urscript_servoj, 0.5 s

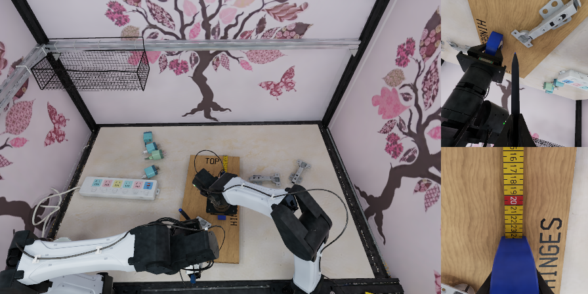R joints 47 106 73 -48 11 51, 273 -59 47, 23 -2 -97, -8 -100 1, 30. L joints -82 80 72 -63 -42 93, 153 33 206, 70 -12 -71, -10 96 -27, 8. Camera -118 -52 883, 63 0 -77, -2 -100 -1
servoj([0.8130, 1.8568, 1.2728, -0.8408, 0.1917, 0.8876]) # right
rq_move(174) # right
servoj([-1.4263, 1.4033, 1.2558, -1.1060, -0.7355, 1.6166]) # left
rq_move(233) # left

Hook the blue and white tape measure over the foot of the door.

servoj([0.8126, 1.8260, 1.3247, -0.8985, 0.2201, 0.8803]) # right
rq_move(255) # right
rq_move(255) # left
